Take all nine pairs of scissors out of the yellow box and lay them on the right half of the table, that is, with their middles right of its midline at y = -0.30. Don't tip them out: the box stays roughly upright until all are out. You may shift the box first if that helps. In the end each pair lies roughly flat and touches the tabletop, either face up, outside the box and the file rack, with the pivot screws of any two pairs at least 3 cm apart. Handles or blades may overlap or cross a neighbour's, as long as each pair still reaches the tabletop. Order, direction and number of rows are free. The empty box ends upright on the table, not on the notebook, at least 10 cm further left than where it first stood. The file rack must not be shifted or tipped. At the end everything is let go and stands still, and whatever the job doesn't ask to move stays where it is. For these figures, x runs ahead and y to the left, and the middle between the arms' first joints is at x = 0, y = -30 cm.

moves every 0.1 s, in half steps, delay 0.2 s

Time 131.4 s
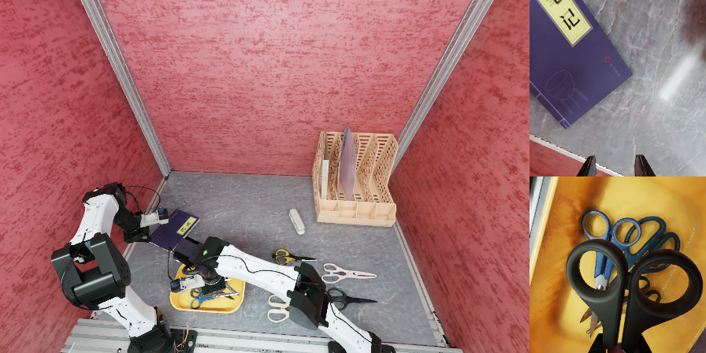C546 R458693311483598506465488593018 L393686348516599506545498411029

R496492502
R496492502
R496492500
R496492500
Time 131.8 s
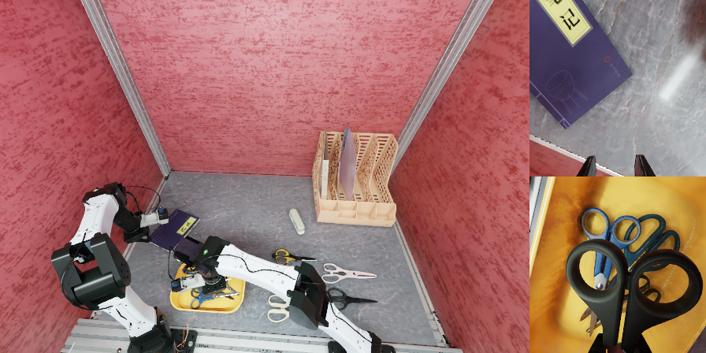C546 R458693312482598506465488593018 L393686348516599506545498411029

R496494500
R496494500
R496494500
R496494500
R496496500
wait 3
R526490509500500500490
R553480516498502498490
R597472526496506496490
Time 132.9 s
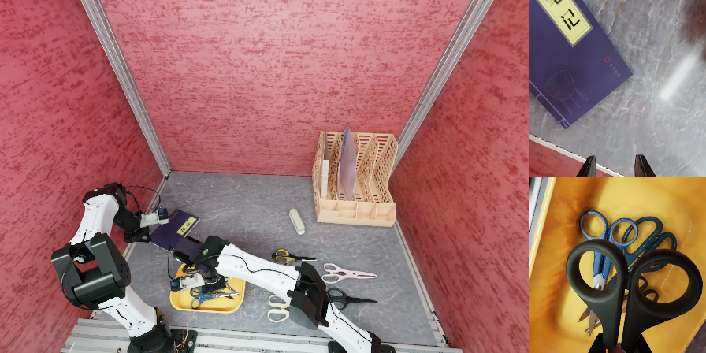C546 R457693312482598506465488593018 L393686348516599506545498411029

R620454537496508500490
R634456540498508502490
R630466538498506502490
R628494534496502500490
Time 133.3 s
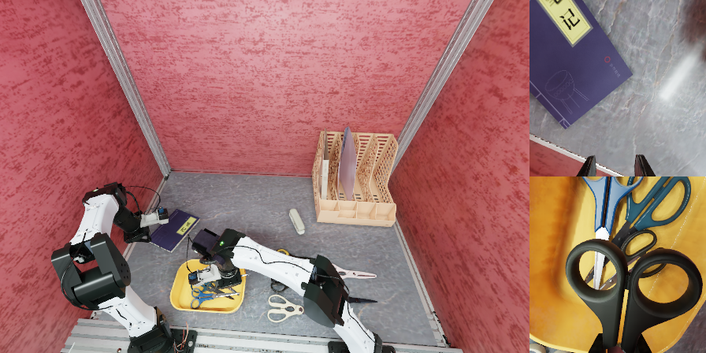C546 R476690318486599504471492595018 L393686348516599506545498411029

R628514532494502498490
R629528530494502496490
R627530530496502498490
R625528530496500500490
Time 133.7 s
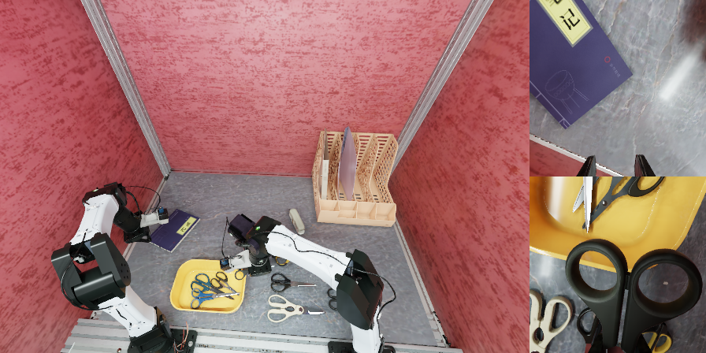C546 R498691324489599501477496597018 L393686348516599506545498411029

R625528530496498500490
R625524530496498498490
R625522526496498498490
R627520524496498498490
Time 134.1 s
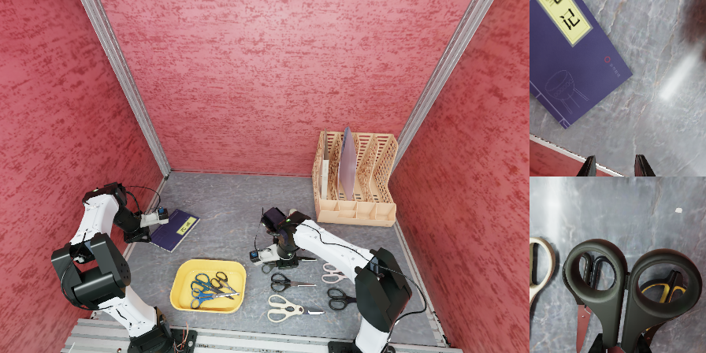C546 R520696331490600500483499599018 L393686348516599506545498411029

R629520522494498496490
R629520520494496496490
R629522518492496496490
R631524516490496494490
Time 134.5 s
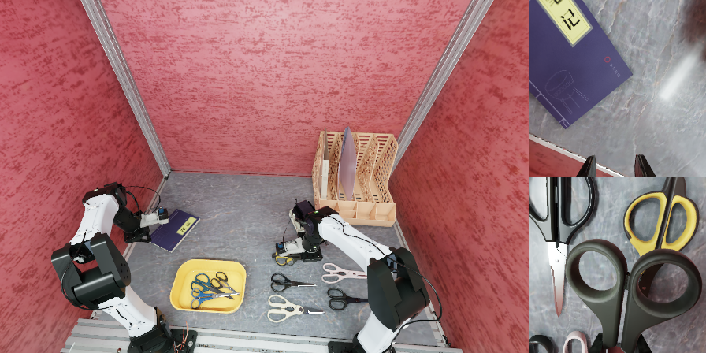C546 R541699339491600499490500599018 L393686348516599506545498411029

R631526516490496494490
R631532514488494493490
R631536516486494491490
R611544515488492491490
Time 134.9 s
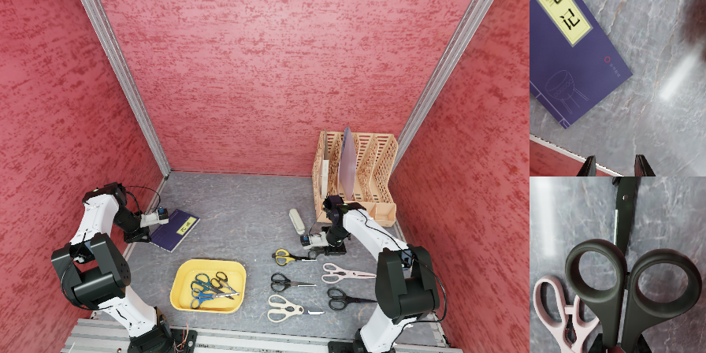C546 R566702345492600498496502600018 L393686348516599506545498411029

R591554510488492493490
R552558496490492494490
R524558491492490496490
R507548488494492496490
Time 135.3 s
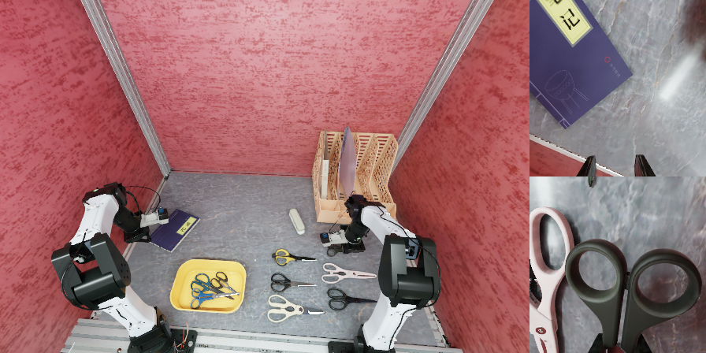C546 R579708349494600495497505600018 L393686348516599506545498411029

R503544480490494496490
R503536478488496497490
R503526476488496499490
R503520472488496499490
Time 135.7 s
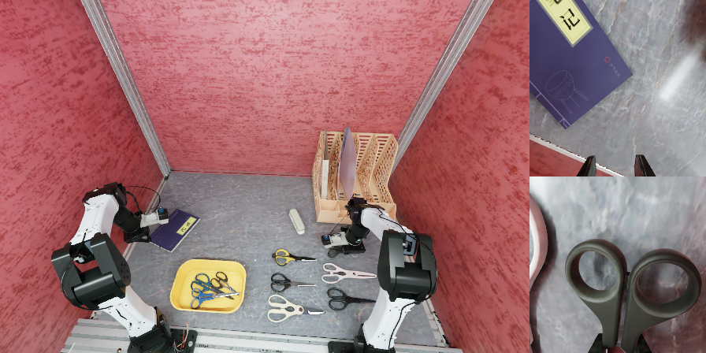C546 R580713351494600497495502600018 L393686348516599506545498411029

R503518470488496499490
R503518470486496499490
R501518470486498499490
R503514474488498499490
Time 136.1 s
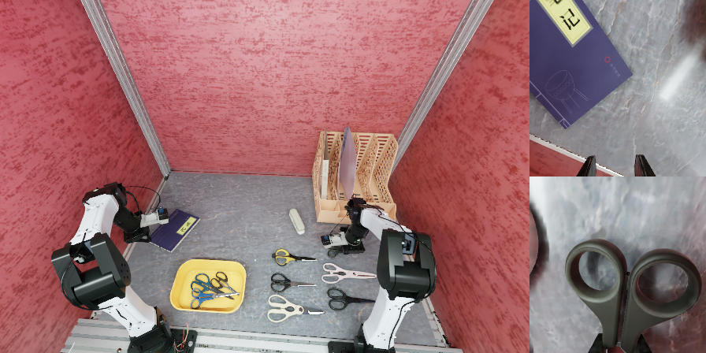C546 R580713351494600497494502600018 L393686348516599506545498411029

R501510476490498498490
R501504482492498498490
R501502488
R499502488
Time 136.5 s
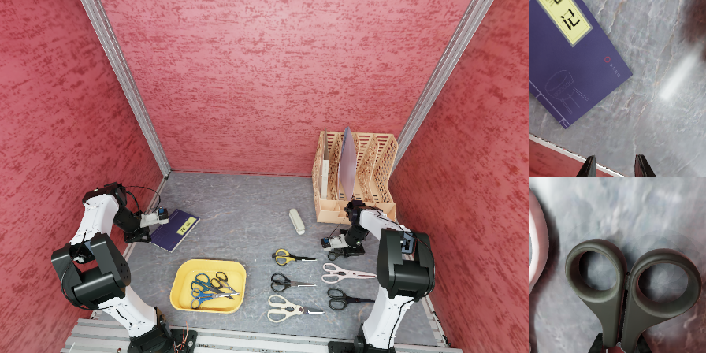C546 R580715349495600495493505600018 L393686348516599506545498411029

R500496494
R500488500
R498486500496502500519
R498484506498502500519
R499474512502502500516
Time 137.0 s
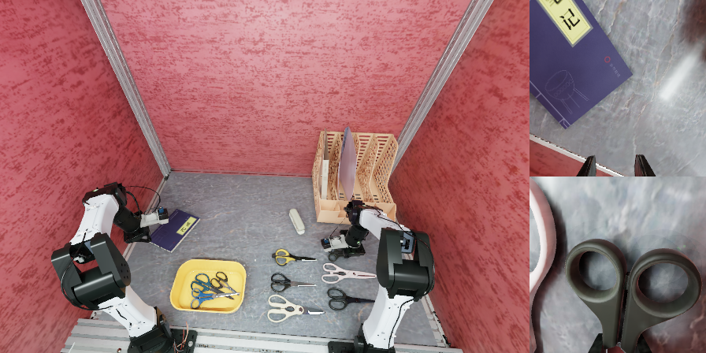C546 R580715348495600491493508599020 L393686348516599506545498411029

R501466520
R493436522
R483408521
R440416499504500504500
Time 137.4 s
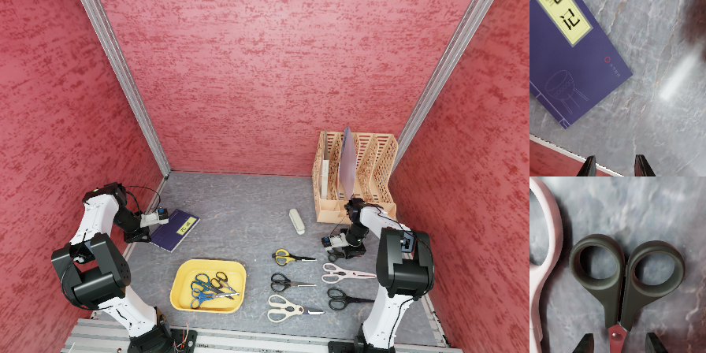C546 R580711349495599491493509599035 L393686348516599506545498411029

R399434472504500508500
R368452448504500510520
R359460444505504514520
R360464452507510514511
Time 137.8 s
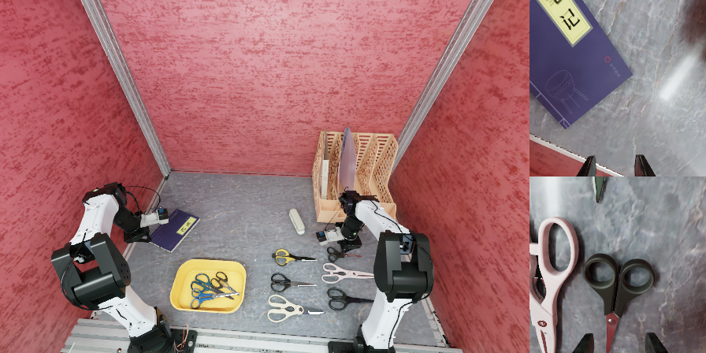C546 R569703347495600491487508599044 L393686348516599506545498411029

R362466456509512516500
R360468458509514516500
R360466460511514518500
R356466464511514520500
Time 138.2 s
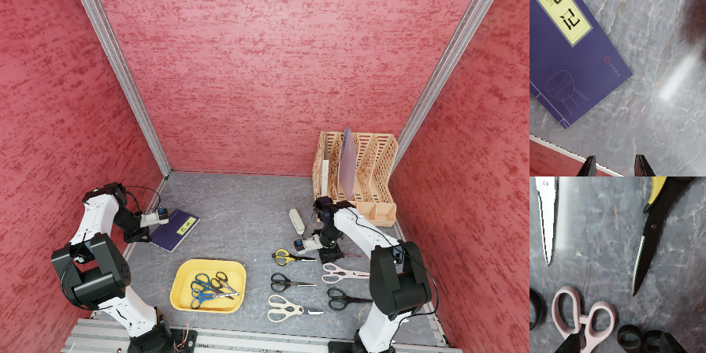C546 R544700336493599491483507598055 L393686348516599506545498411029

R356466464511514522500
R354466464511516522500
R352462469513516523500
R347456473513514523500
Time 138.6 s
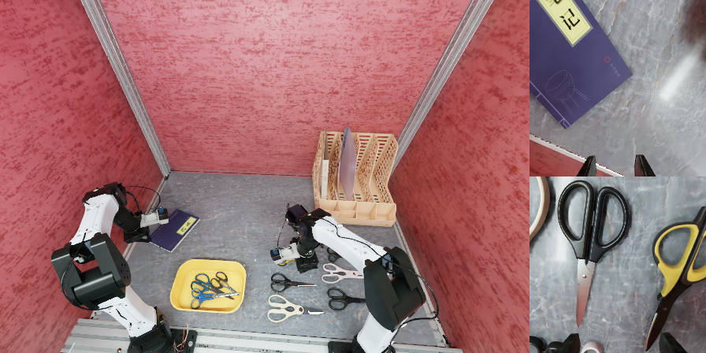C546 R524698327490599493482505598055 L393686348516599506545498411029

R343456475511514526500
R341464473509514524500
R344474467505514522500
R346478465505514522500
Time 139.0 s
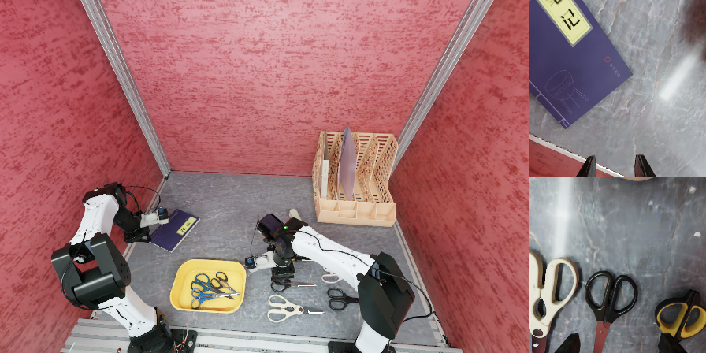C546 R502694320484599497481500598055 L393686348516599506545498411029

R344478467507512524500
R363482474507512522500
R383488483507512520500
R399492488505512518500
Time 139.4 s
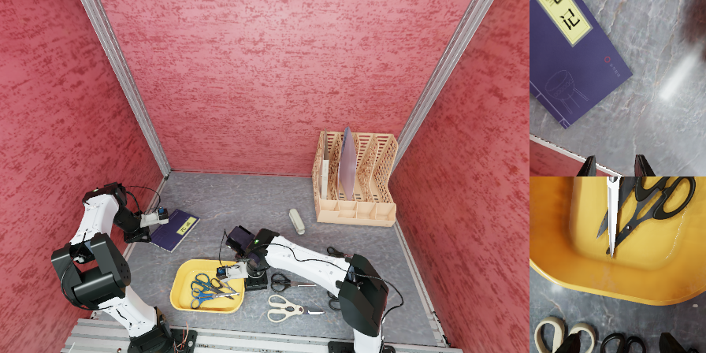C546 R484694313479598498481498598055 L393686348516599506545498411029

R401492490507510518500
R395494489507508518500
R389498483507508520500
R403498486507508520500
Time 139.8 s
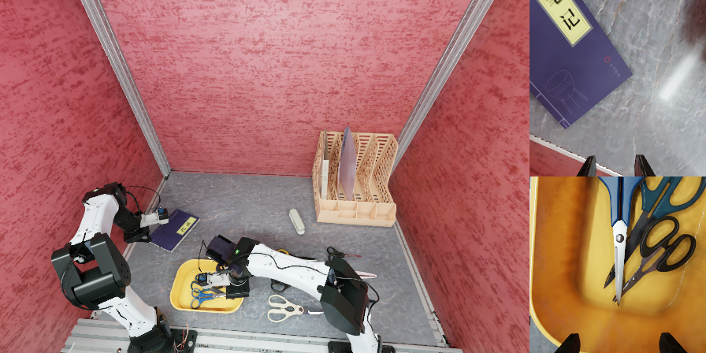C546 R470697308477597500482496598055 L393686348516599506545498411029

R422496491505508518500
R444488502505508516500
R454480510505508516500
R462478510505506516500
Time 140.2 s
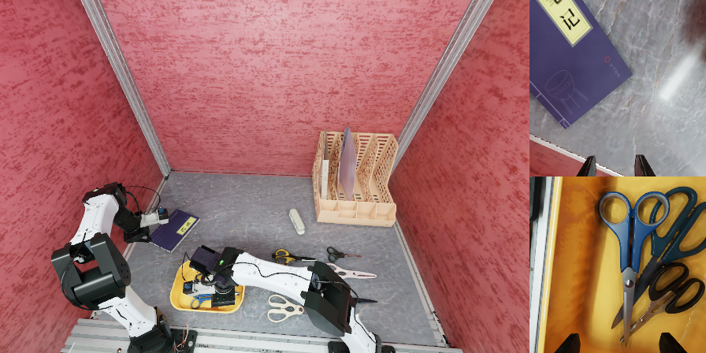C546 R463699306476597500483496598055 L393686348516599506545498411029

R464478510505504516500
R466480508505504516500
R466480508505504516500
R470480507503504514500
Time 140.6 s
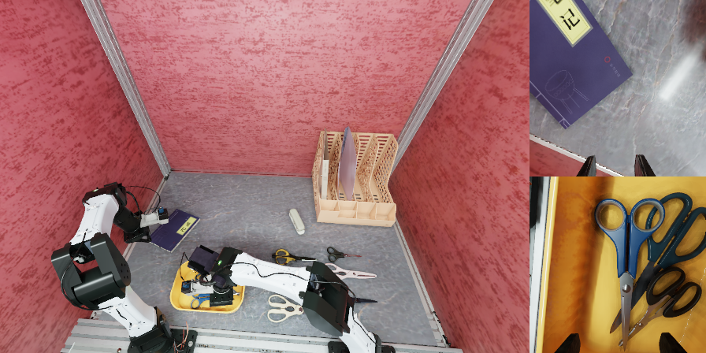C546 R462699306474597501484494599055 L393686348516599506545498411029

R478484503502502510500
R486488503
R496496498
hold
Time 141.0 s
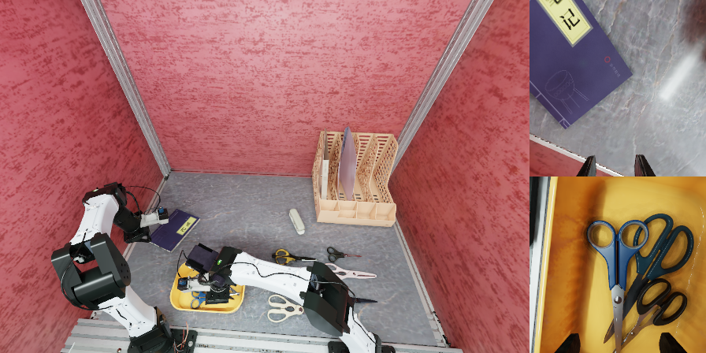C546 R459697307469595503486492599055 L393686348516599506545498411029

hold
hold
R496522500500500498476
R490544502500500498476
R486566505500500498487
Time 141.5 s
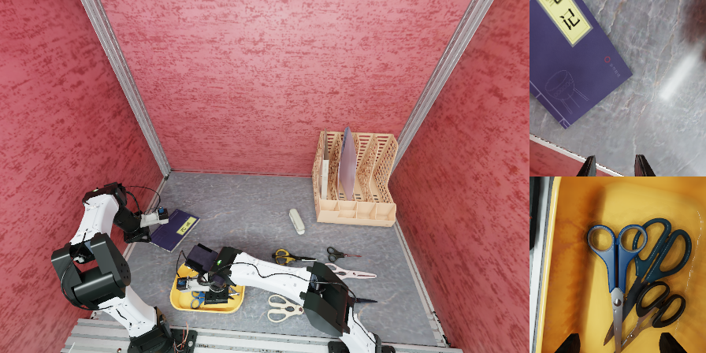C546 R458697307469595503486492599045 L393686348516599506545498411029

R486584505
R490574500
R490556496
R492534494
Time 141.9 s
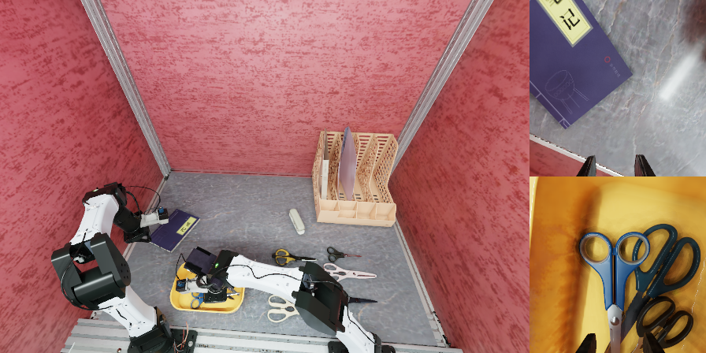C546 R456706308469595503486492599032 L393686348516599506545498411029

R494526494
R502522498
R506524500
R508522500
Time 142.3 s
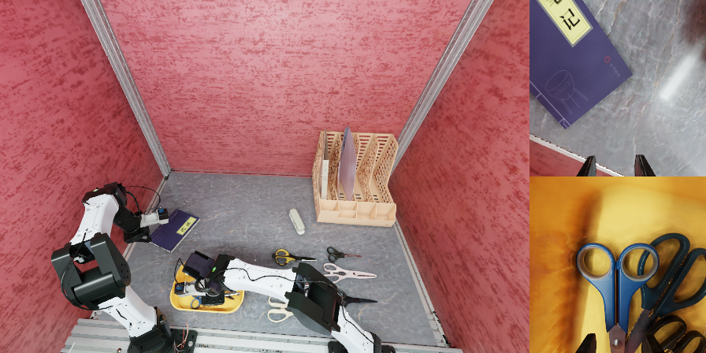C546 R453708307468595503486492599032 L393686348516599506545498411029

R508520500
R510520500
R510520500
R510518500
R508514500
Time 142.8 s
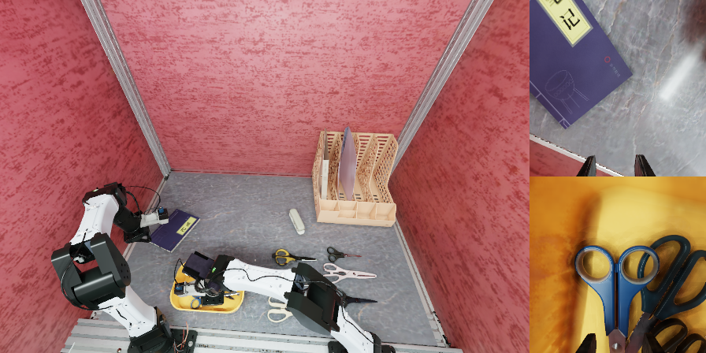C546 R453708307468595504486491599032 L393686348516599506545498411029

R506508500
hold
hold
hold
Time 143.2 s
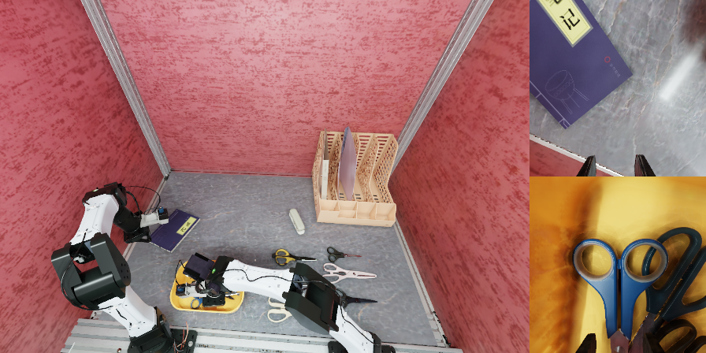C546 R454710307470595503486492599032 L393686348516599506545498411029

hold
R500502500
R500504500
R500508500
R498508500
R496510502
R494514502
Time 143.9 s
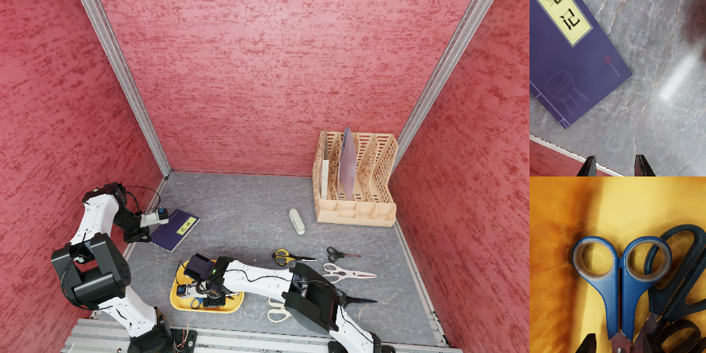C546 R455711307470595503486492599032 L393686348516599506545498411029

R494516502
R494516500
R494514500
R494510500
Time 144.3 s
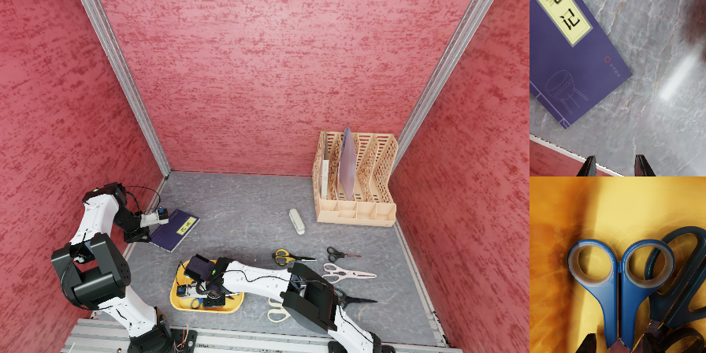C546 R454713307470595503486492599032 L393686348516599506545498411029

R496510500
R498510498
R500510498
R500510498
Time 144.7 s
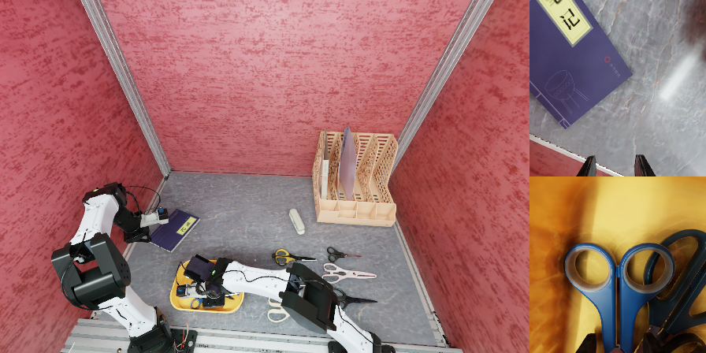C546 R453713307469595504486492599032 L393686348516599506545498411029

R500510498
R502510498
R502508498
R502508498
R502508498
R502508498
R502508498
R502508498500500500468
R502508498500500500468
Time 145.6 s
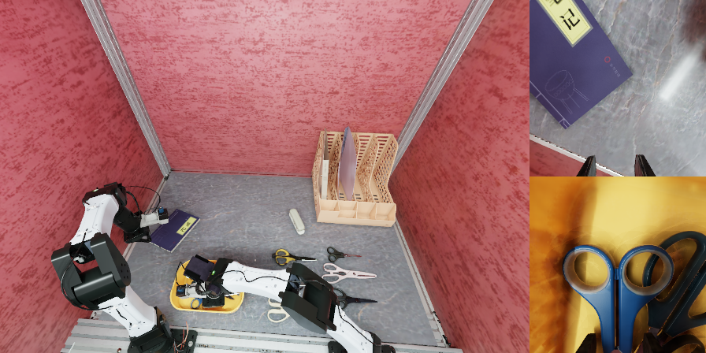C546 R453714307469595504486491599026 L393686348516599506545498411029

R506508496498500498480
R506508496498500498481
R506508496498500498481
R506510496
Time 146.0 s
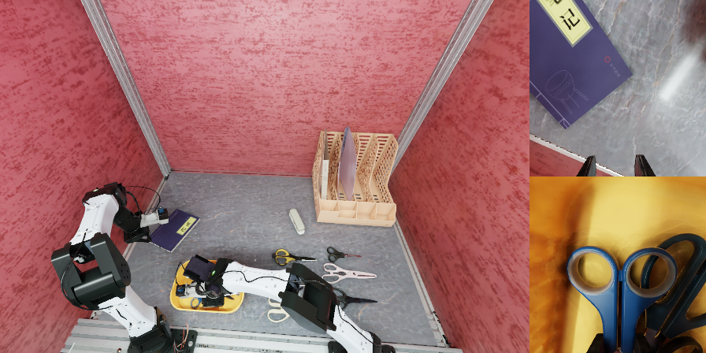C546 R453714308469595504486491599020 L393686348516599506545498411029

R504504496
R504500496
R504494496
R502486496
R500472498
R496458498
R486426503
R476394505
R468368507
R474360505
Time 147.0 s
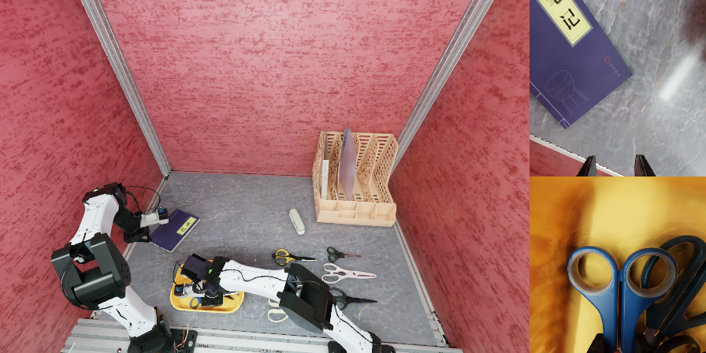C546 R449707309470595504486492599020 L393686348516599506545498411029

R496400500
R516446493498500494490
R530478489496500490490
R520482493498500494490
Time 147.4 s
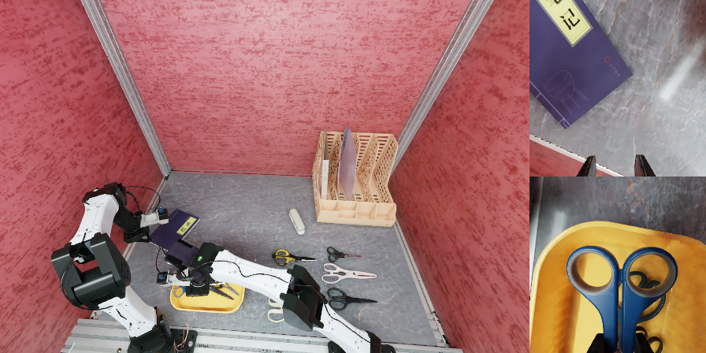C546 R445695310468595505486491599020 L393686348516599506545498411029

R510474498
R504468500
R498466500
R496466502502500506490
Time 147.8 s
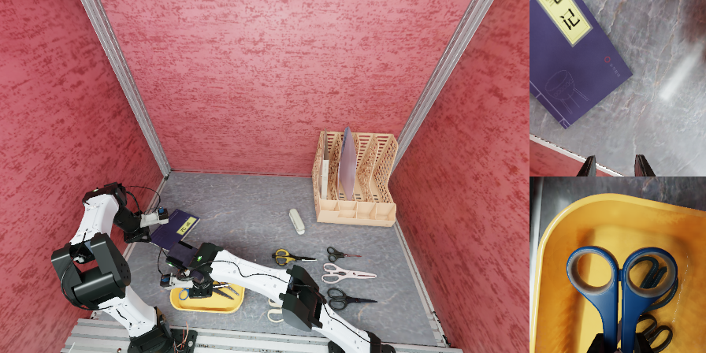C546 R447696309472596503486493599020 L393686348516599506545498411029

R494470502502500506490
R496476500
R500486500
R502490500
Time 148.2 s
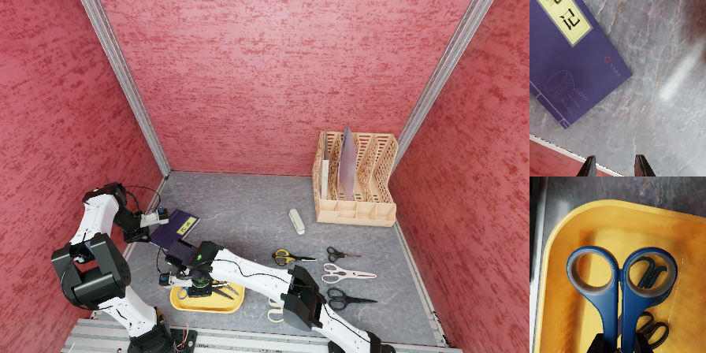C546 R447693309471596504486492599020 L393686348516599506545498411029

R500490500
R500490500
R500490500
R500490500
R500490500
R500492500
hold
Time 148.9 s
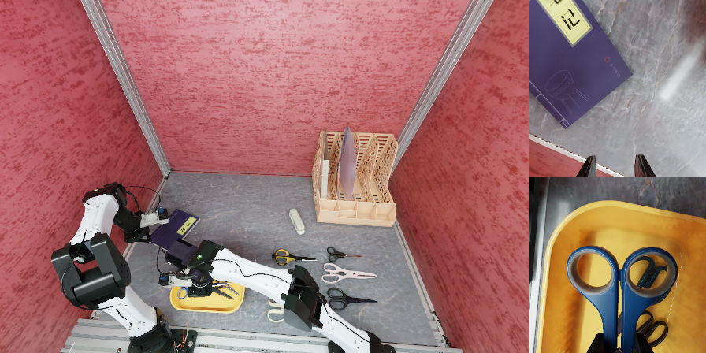C546 R447693309470595504486492599020 L393686348516599506545498411029

hold
R500506500
R500506500
R500506500
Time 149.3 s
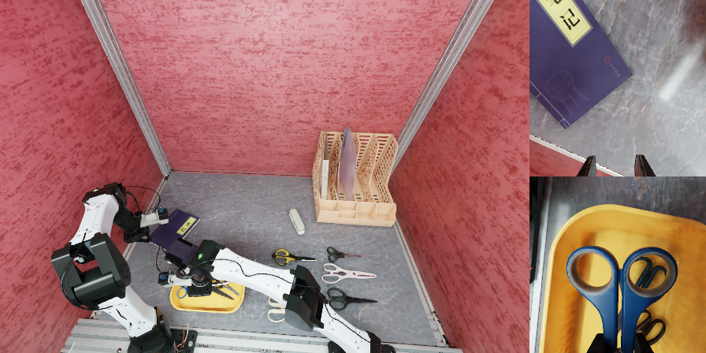C546 R447692309470595504486492599020 L393686348516599506545498411029

R500506500
R500506500
R521496517498502498490
R542484534496504498490
R575472559494506498490
R594458580492506500490
R606460591492504500490
R604472587492502500490
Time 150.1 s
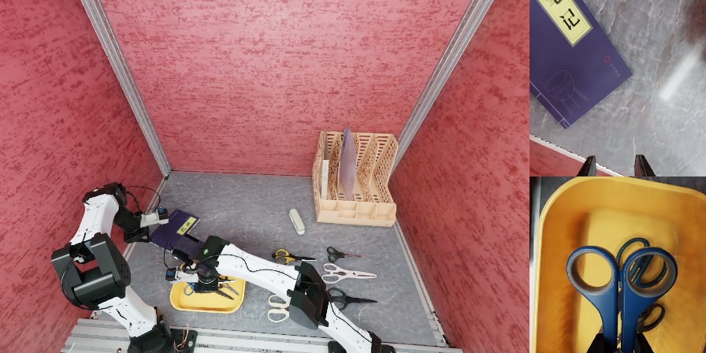C546 R458689318473596503492494600020 L393686348516599506545498411029

R605496573490498496490
R605514565486496495490
R605526565486494495490
R601530564486494497490
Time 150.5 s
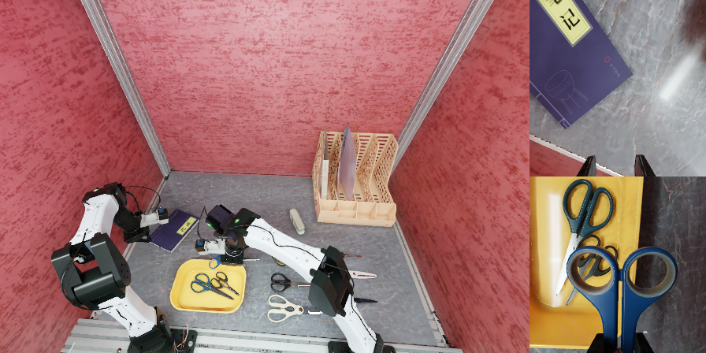C546 R474686332474597503498497600020 L393686348516599506545498411029

R603538567488496499490
R601542568488496499490
R595548564490494500490
R587550566490494502490
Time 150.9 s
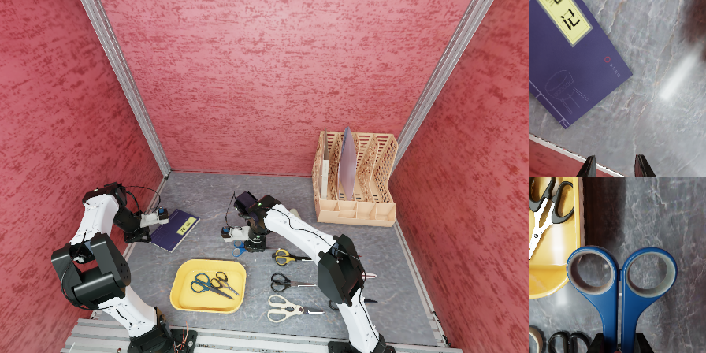C546 R492692344478598497502503600020 L393686348516599506545498411029

R587562564488494501490
R587574564486494501490
R568594549486494499490
R549606532486492499490
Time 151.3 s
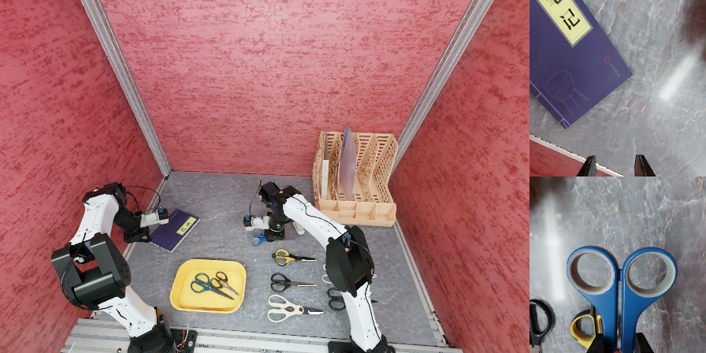C546 R508696357478597497505504600020 L393686348516599506545498411029

R523594511488492501490
R504582498490490502490
R498570494490492502490
R498562494490494502490
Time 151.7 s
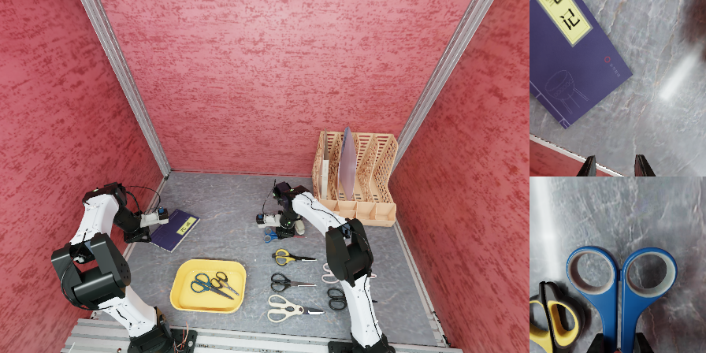C546 R515707362479598496505505600020 L393686348516599506545498411029

R498552492490494502490
R499546488488496503490
R499540488488496501490
R501536486488496501490
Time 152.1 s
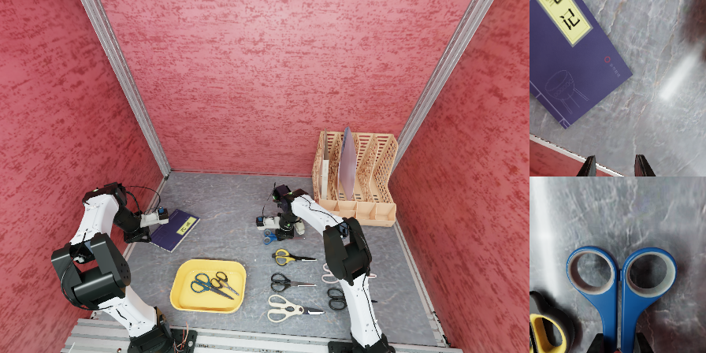C546 R515710363479598497504504600020 L393686348516599506545498411029

R501536486486496501490
R501536486486496501490
R501532488488496501490
R502518492492498500490
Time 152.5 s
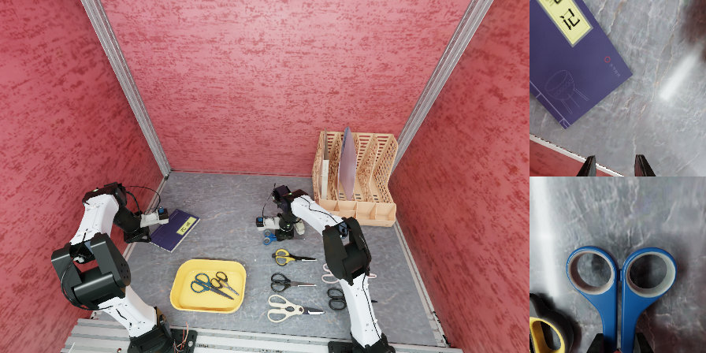C546 R514713362478597493503507600020 L393686348516599506545498411029

R502504494
R504504496
R504504496
R504504496
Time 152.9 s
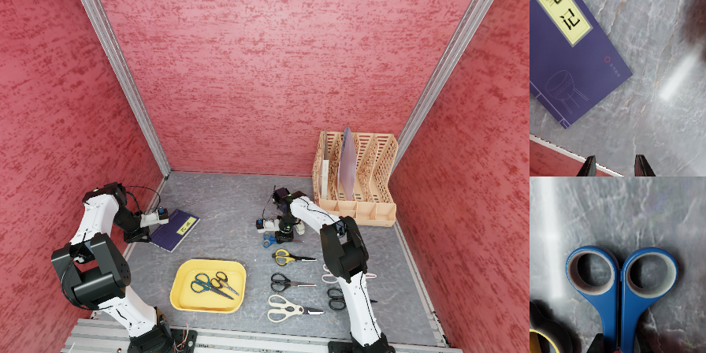C546 R514714362477597492502509600020 L393686348516599506545498411029

R504504496
R504504496
R504504496
R504504496
R504504496
R504504496
R504504496
R504504496
R504502496
R504502498
R504502498
R504502498
R504502496
R502498498
R500492500
R500490500500500498519
R500488502500500500519
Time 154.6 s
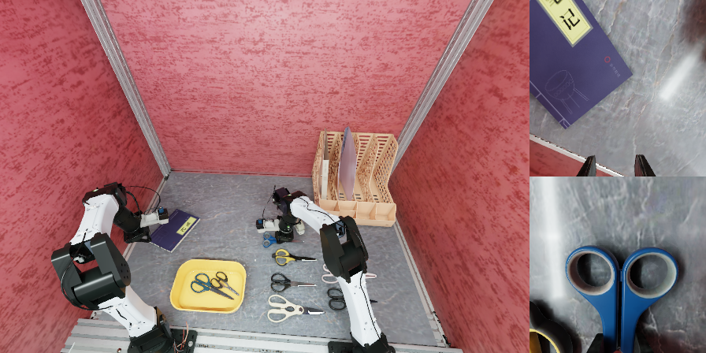C546 R514714361478597491502510599021 L393686348516599506545498411029

R500478508502500500516
R499468520506500504500
R495432524510502504500
R489396523512504503500
